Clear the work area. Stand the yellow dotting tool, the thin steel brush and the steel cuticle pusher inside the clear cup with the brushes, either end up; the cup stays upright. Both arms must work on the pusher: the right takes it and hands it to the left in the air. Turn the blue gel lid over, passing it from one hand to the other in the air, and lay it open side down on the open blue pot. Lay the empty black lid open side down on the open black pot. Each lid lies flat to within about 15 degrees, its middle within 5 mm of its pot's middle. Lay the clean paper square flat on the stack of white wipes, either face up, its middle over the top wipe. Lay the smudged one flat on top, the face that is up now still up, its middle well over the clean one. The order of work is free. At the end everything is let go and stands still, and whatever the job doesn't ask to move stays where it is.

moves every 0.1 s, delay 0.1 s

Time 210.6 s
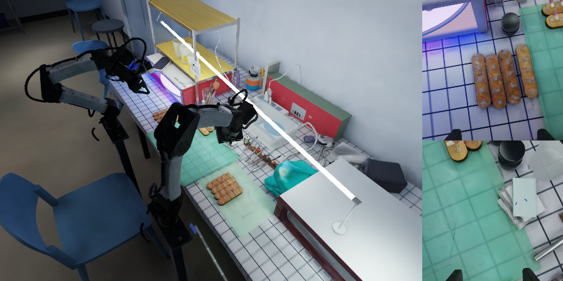C544 R516699456488583554598502520045 L423682522557579525540501408056

hold
hold
hold
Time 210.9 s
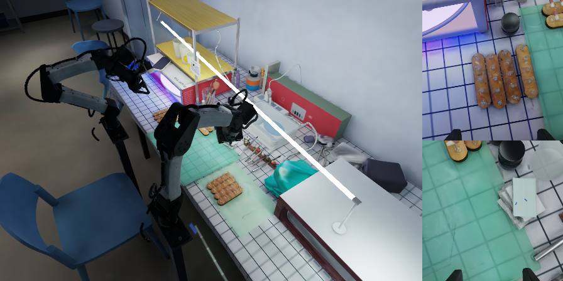C544 R516699456488583554598502520045 L423682522557579525540501408056

done
